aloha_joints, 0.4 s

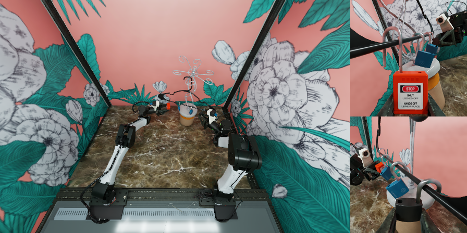R joints -9 106 43 67 -49 2, 456 -248 196, 76 64 4, 64 -77 0, 30. L joints -15 167 133 68 70 -12, 563 -6 165, 4 -98 19, -94 -10 -33, 39. Camera -52 -61 799, 64 -1 -77, 0 -100 1
[-0.259, 2.922, 2.318, 1.194, 1.219, -0.217, 0.40, -0.152, 1.855, 0.748, 1.166, -0.853, 0.040, 0.31]

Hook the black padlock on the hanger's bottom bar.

[-0.256, 2.941, 2.317, 1.206, 1.231, -0.232, 0.00, -0.152, 1.856, 0.748, 1.166, -0.853, 0.042, 0.00]
